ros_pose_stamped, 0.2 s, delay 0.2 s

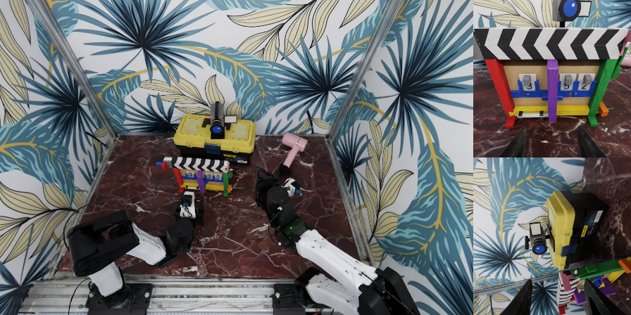R 331 -155 234, 95 22 -21, -22 1 -98, 50. L 300 80 123, 99 -10 -13, -10 -99 1, 50. Camera -109 -63 898, 62 -1 -79, 0 -100 2
right_pose: {position: {x: 0.3307, y: -0.1554, z: 0.2337}, orientation: {x: -0.596, y: 0.501, z: -0.376, w: 0.502}}
right_gripper: {position: 0.0498}
left_pose: {position: {x: 0.3000, y: 0.0797, z: 0.1233}, orientation: {x: 0.751, y: -0.037, z: 0.658, w: 0.037}}
left_gripper: {position: 0.0499}

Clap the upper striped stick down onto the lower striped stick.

finished: true
